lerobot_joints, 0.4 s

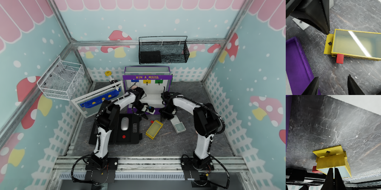R joints 26 111 79 -62 -21 81, 282 -103 57, -21 31 -93, -83 -55 1, 0. L joints -30 124 96 -59 41 91, 315 3 71, -28 -59 -76, -87 49 -6, 46. Camera -126 37 881, 62 1 -78, 0 -100 -1
{"right_j1.pos": 25.5, "right_j2.pos": 110.9, "right_j3.pos": 79.3, "right_j4.pos": -62.1, "right_j5.pos": -21.4, "right_j6.pos": 80.7, "right_grip.pos": 0, "left_j1.pos": -29.9, "left_j2.pos": 123.9, "left_j3.pos": 95.9, "left_j4.pos": -58.9, "left_j5.pos": 40.8, "left_j6.pos": 90.7, "left_grip.pos": 50}

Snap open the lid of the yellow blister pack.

{"right_j1.pos": 25.5, "right_j2.pos": 110.9, "right_j3.pos": 79.3, "right_j4.pos": -62.1, "right_j5.pos": -21.4, "right_j6.pos": 80.7, "right_grip.pos": 0, "left_j1.pos": -29.8, "left_j2.pos": 129.2, "left_j3.pos": 103.8, "left_j4.pos": -72.1, "left_j5.pos": 41.7, "left_j6.pos": 99.1, "left_grip.pos": 49}
